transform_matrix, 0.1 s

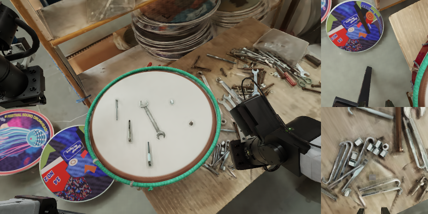R 229 -158 78, 28 9 -96, 29 -96 0, 17. L 234 332 251, 22 9 -97, 33 -94 -1, 21. Camera -8 -26 655, 53 15 -84, 15 -98 -8
right matrix: 0.917 0.287 0.277 0.229 0.274 -0.958 0.085 -0.158 0.290 -0.002 -0.957 0.078; gripper: 0.017
left matrix: 0.917 0.333 0.220 0.234 0.321 -0.943 0.089 0.332 0.237 -0.011 -0.972 0.251; gripper: 0.021

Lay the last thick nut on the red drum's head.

right matrix: 0.934 0.278 0.226 0.237 0.267 -0.960 0.080 -0.154 0.239 -0.015 -0.971 0.058; gripper: 0.018
left matrix: 0.917 0.332 0.219 0.234 0.320 -0.943 0.091 0.332 0.236 -0.013 -0.972 0.251; gripper: 0.020
